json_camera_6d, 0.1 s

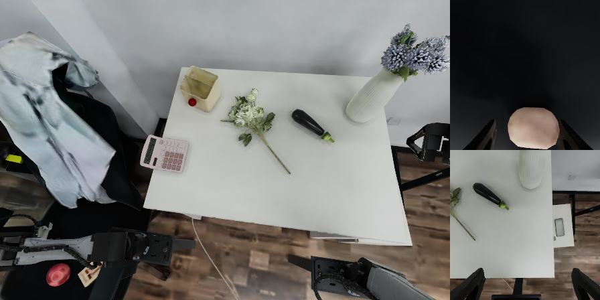R 409 -11 411, 13 -9 99, 99 11 -12, 93. L -750 430 950, -4 35 94, 98 -19 11, 67. Camera 716, -7 -39 -92
{"right": {"position": [0.409, -0.011, 0.411], "rotation": [0.101, -0.989, -0.105, 0.987, 0.113, -0.117], "gripper": 0.093}, "left": {"position": [-0.750, 0.430, 0.950], "rotation": [-0.216, -0.918, 0.332, 0.976, -0.188, 0.114], "gripper": 0.067}}

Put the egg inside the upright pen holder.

{"right": {"position": [0.409, -0.011, 0.411], "rotation": [0.101, -0.989, -0.106, 0.987, 0.113, -0.116], "gripper": 0.093}, "left": {"position": [-0.739, 0.435, 0.959], "rotation": [-0.235, -0.914, 0.331, 0.972, -0.217, 0.091], "gripper": 0.061}}
